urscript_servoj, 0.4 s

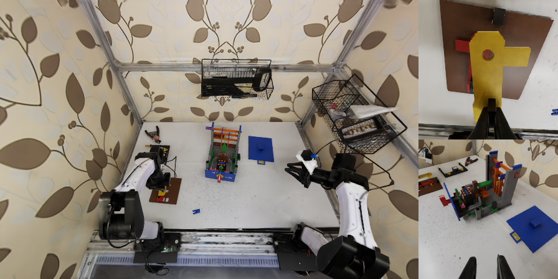R joints -26 60 53 -59 -62 -63, 245 -262 241, 57 70 -43, 78 -63 0, 20. L joints 0 82 54 -65 0 -2, 218 307 86, -4 -1 -100, 7 -100 1, 7. Camera -127 70 889, 63 1 -78, 1 -100 -1
servoj([-0.4567, 1.0388, 0.9182, -1.0285, -1.0747, -1.0962]) # right
rq_move(199) # right
servoj([0.0044, 1.4226, 0.9509, -1.1374, 0.0037, -0.0434]) # left
rq_move(235) # left

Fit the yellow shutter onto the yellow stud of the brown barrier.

rq_move(197) # right
servoj([-0.0500, 1.3807, 0.8497, -1.0704, 0.0158, 0.0325]) # left
rq_move(255) # left
